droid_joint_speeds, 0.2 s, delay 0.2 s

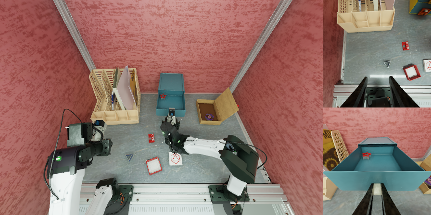R joints 55 107 61 27 56 16, 386 -2 181, 98 -5 -17, -5 -100 0, 14. L joints 10 47 65 -78 5 8, 177 321 235, 51 0 -86, 1 -100 0, 48. Camera -47 59 799, 63 -1 -78, 0 -100 1

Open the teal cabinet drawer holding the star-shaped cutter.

[0.01, 0.00, 0.01, -0.01, 0.00, 0.00, 0.92, 0.00, 0.00, 0.00, 0.00, 0.00, 0.00, 0.48]
